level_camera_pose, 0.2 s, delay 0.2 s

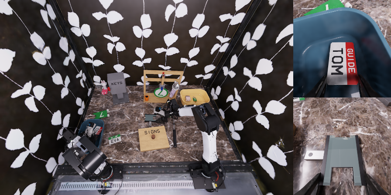R 88 859 508, -82 57 4, 4 0 100, 69. L -366 841 350, 11 76 65, 97 7 -23, 53. Camera 873, 1 77 64, 100 -1 0
R522715377418557504504500600069 L409710337511576565597507477053

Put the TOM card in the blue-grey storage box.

R522715377418557504504500600058 L408710337509575566597509477042
